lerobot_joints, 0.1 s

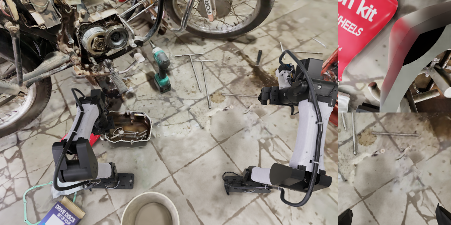R joints -13 76 99 -84 -6 -10, 274 -353 318, 49 0 -87, -1 -100 -1, 92. L joints 8 78 56 -70 -4 -10, 201 351 104, -5 6 -100, 31 -95 -8, 5. Camera -160 38 960, 49 2 -87, 3 -100 0
{"right_j1.pos": -12.9, "right_j2.pos": 76.5, "right_j3.pos": 99.0, "right_j4.pos": -84.3, "right_j5.pos": -5.8, "right_j6.pos": -10.4, "right_grip.pos": 100, "left_j1.pos": 7.9, "left_j2.pos": 78.4, "left_j3.pos": 55.9, "left_j4.pos": -70.2, "left_j5.pos": -3.7, "left_j6.pos": -10.3, "left_grip.pos": 6}

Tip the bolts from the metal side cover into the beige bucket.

{"right_j1.pos": -12.9, "right_j2.pos": 76.5, "right_j3.pos": 99.0, "right_j4.pos": -84.3, "right_j5.pos": -5.8, "right_j6.pos": -10.4, "right_grip.pos": 100, "left_j1.pos": 8.0, "left_j2.pos": 77.6, "left_j3.pos": 56.6, "left_j4.pos": -70.2, "left_j5.pos": -0.2, "left_j6.pos": -9.8, "left_grip.pos": 0}
